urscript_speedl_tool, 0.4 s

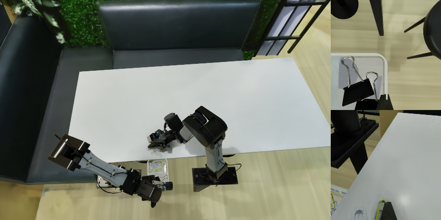R -98 953 286, -87 39 -31, -35 -2 94, 0. L -60 979 85, 41 91 3, 7 0 -100, 2. Camera 965, -2 89 46, 100 2 0

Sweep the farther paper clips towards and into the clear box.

speedl(in_tool([0.001, 0.002, -0.003, 0.00, 0.00, -0.01]), a=5) # right
rq_move(255) # right
speedl(in_tool([0.000, 0.000, 0.000, 0.00, 0.00, 0.00]), a=5) # left
rq_move(255) # left
